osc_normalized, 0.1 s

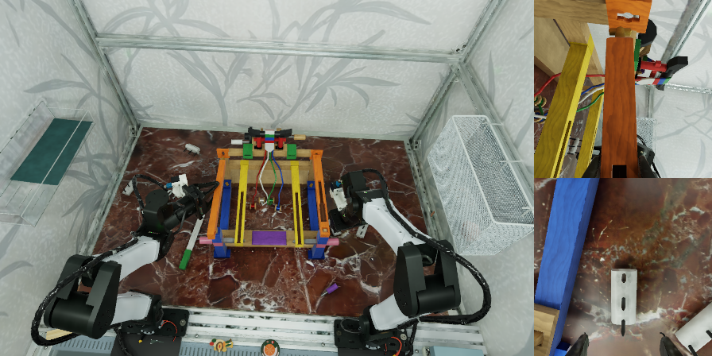R 308 -232 72, 24 9 -97, 33 -95 -1, 49. L 339 152 194, 73 -67 -10, 15 1 99, 25. Camera -155 -23 967, 57 3 -82, 6 -100 0

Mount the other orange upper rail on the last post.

[0.000, 0.000, 0.000, 0.000, 0.000, 0.000, -0.10, 0.014, 0.001, 0.004, 0.000, 0.000, 0.000, 1.00]
